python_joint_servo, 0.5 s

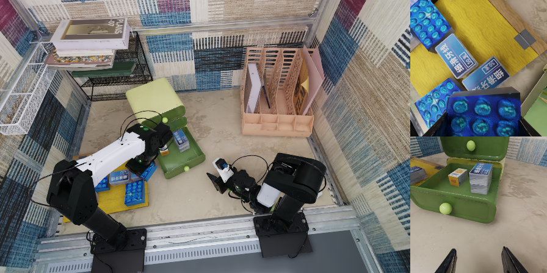R joints 53 94 3 72 13 3, 224 -75 67, 73 60 -33, 64 -77 0, 49. L joints -36 93 71 -75 -28 -94, 251 219 130, 16 44 -88, 83 -54 -11, 66. Camera -150 -21 901, 55 -3 -84, -10 -100 -2
right.servo_j([0.918, 1.635, 0.054, 1.255, 0.221, 0.059])
right.gripper.move(0.049)
left.servo_j([-0.626, 1.626, 1.234, -1.308, -0.487, -1.634])
left.gripper.move(0.066)

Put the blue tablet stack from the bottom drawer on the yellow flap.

right.gripper.move(0.050)
left.servo_j([-0.475, 1.452, 1.085, -1.391, -0.436, -1.814])
left.gripper.move(0.025)
